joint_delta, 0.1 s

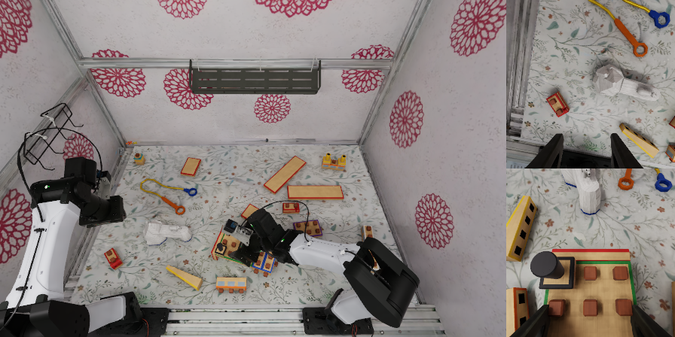R joints 48 84 38 0 -17 -16, 210 1 80, 24 70 -68, 95 -32 0, 77. L joints 12 71 76 -79 0 -1, 237 350 223, 29 6 -95, 20 -98 0, 45. Camera -130 -65 890, 63 1 -77, 0 -100 -1

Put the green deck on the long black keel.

R501502494505504501459 L500500500500500500501
